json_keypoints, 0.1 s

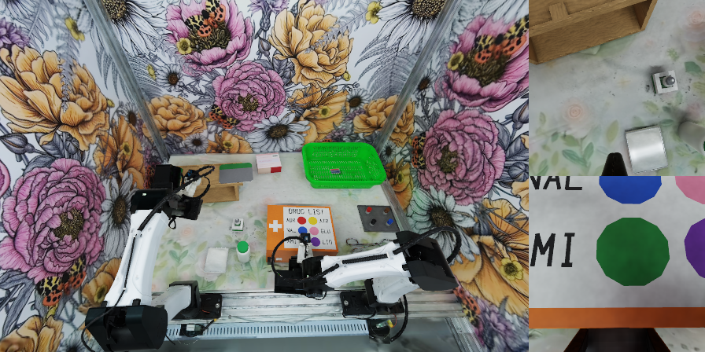R 125 -74 86, 65 -5 -76, -6 -100 2, 40. L 253 291 236, 46 -12 -88, -25 -97 0, 0. Camera -155 65 881, 65 -2 -76, -2 -100 0
{"right": {"points": [48.0, -67.9, 177.7, 127.3, -43.9, 85.8, 123.7, -103.9, 86.7]}, "left": {"points": [197.7, 304.9, 341.5, 250.2, 280.9, 235.8, 255.2, 300.3, 235.8]}}

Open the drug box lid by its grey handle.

{"right": {"points": [53.2, -71.8, 201.4, 131.4, -51.7, 108.1, 128.5, -108.7, 110.9]}, "left": {"points": [197.7, 304.9, 341.6, 250.2, 280.9, 236.0, 255.3, 300.3, 236.0]}}
